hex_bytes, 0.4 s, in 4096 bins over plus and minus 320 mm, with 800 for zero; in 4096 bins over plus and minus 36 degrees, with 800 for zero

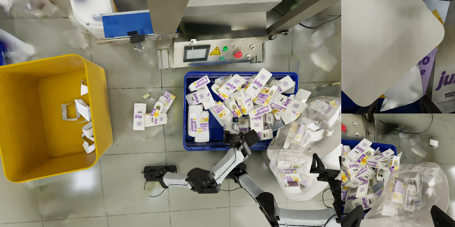R 681 648 -255, 17 64 75, 98 -20 -6, 95. L 425 1012 -235, 18 98 5, 98 -18 -4, 58. Camera 1063, 6 99 -11, 100 -6 0

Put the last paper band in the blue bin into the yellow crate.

8008008008008008000008007FC8028077FB800816
